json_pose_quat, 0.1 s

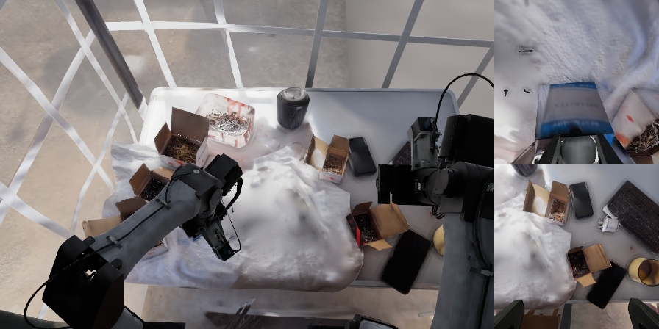R 272 -301 303, 45 -2 -89, -2 -100 1, 92. L 257 115 97, 6 17 -98, -60 79 10, 32. Camera -6 -19 903, 47 2 -88, 2 -100 -2
{"right": {"position": [0.272, -0.301, 0.303], "rotation": [0.006, 0.973, -0.011, 0.232], "gripper": 0.092}, "left": {"position": [0.257, 0.115, 0.097], "rotation": [0.057, -0.315, 0.945, 0.073], "gripper": 0.032}}

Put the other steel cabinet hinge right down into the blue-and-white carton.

{"right": {"rotation": [0.006, 0.972, -0.011, 0.233]}, "left": {"position": [0.257, 0.116, 0.097], "rotation": [0.058, -0.315, 0.945, 0.072], "gripper": 0.047}}
